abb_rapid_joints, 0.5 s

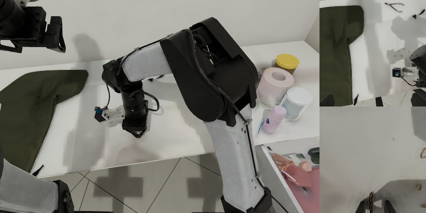R joints 43 117 81 -54 1 -46, 273 52 13, 0 -1 -100, 100 -3 0, 24. L joints 13 77 98 -83 7 12, 279 243 305, 48 -1 -88, -1 -100 0, 94. Camera -130 -22 560, 68 1 -73, 1 -100 -1
T_ROB_R: MoveAbsJ [43.0,116.7,80.6,-54.2,0.7,-45.6], vmax, fine, tool0;
T_ROB_R: g_MoveTo 24.5;
T_ROB_L: MoveAbsJ [13.2,77.0,98.3,-83.5,6.7,11.7], vmax, fine, tool0;
T_ROB_L: g_MoveTo 94.5;

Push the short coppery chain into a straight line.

T_ROB_R: MoveAbsJ [42.0,118.3,83.2,-55.6,0.3,-46.5], vmax, fine, tool0;
T_ROB_R: g_MoveTo 24.4;
T_ROB_L: g_MoveTo 94.6;
